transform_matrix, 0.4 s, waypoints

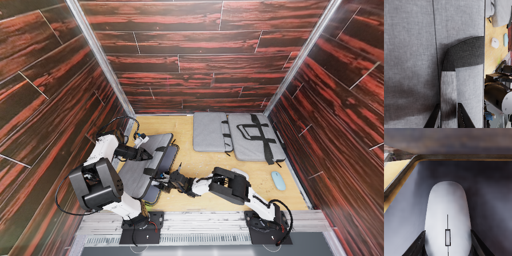R 183 265 19, 22 91 -36, 97 -24 -1, 55. L 269 298 153, 8 -69 -72, -28 -71 65, 19. Camera -46 59 801, 63 0 -78, -1 -100 -1
right matrix: 0.092 0.971 0.219 0.183 0.352 -0.238 0.905 0.265 0.931 -0.006 -0.364 0.019; gripper: 0.055
left matrix: 0.956 -0.281 0.084 0.269 -0.149 -0.710 -0.688 0.298 0.253 0.645 -0.721 0.153; gripper: 0.019

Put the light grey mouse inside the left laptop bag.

right matrix: 0.093 0.964 0.248 0.186 0.325 -0.265 0.908 0.273 0.941 -0.003 -0.338 0.024; gripper: 0.050
left gripper: 0.000
